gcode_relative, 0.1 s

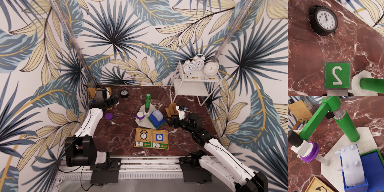R 257 -134 199, 65 64 -40, 43 -75 -51, 79. L 410 265 198, 71 -28 -64, 19 -80 56, 20. Camera -94 68 887, 62 -3 -79, -1 -100 3

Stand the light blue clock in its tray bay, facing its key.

T1 G91 G1 X6.4 Y5.0 Z-8.0 A-1.1 B-0.2 C0.3 S79.8
T2 G91 G1 X8.9 Y24.6 Z-10.5 A4.0 B0.8 C-0.2 S6.1
